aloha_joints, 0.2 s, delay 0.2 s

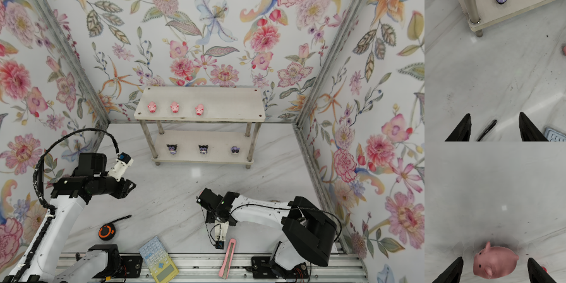R joints 57 87 47 -39 10 -119, 174 -89 26, 25 5 -97, 8 99 7, 71. L joints 1 58 54 -56 15 22, 249 267 177, 50 -25 -83, -43 -90 1, 55. Camera -125 -57 876, 64 0 -77, 0 -100 0
[0.011, 1.015, 0.949, -0.972, 0.264, 0.389, 0.59, 0.990, 1.517, 0.819, -0.687, 0.181, -2.080, 0.77]

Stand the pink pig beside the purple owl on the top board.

[0.011, 1.015, 0.949, -0.972, 0.264, 0.389, 0.59, 0.978, 1.519, 0.806, -0.664, 0.163, -2.081, 0.62]
